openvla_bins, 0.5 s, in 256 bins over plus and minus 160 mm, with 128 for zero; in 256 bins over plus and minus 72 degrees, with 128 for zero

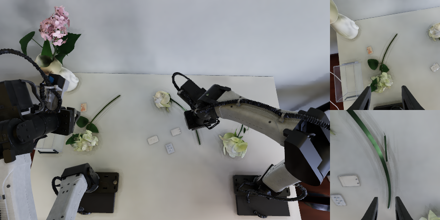R 118 55 766, -6 35 94, 97 -22 14, 25. L -279 10 576, 8 -17 98, 98 17 -5, 45. Camera 786, 1 -35 -94

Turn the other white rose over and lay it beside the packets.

191 86 127 147 125 130 75 128 128 128 128 128 128 123
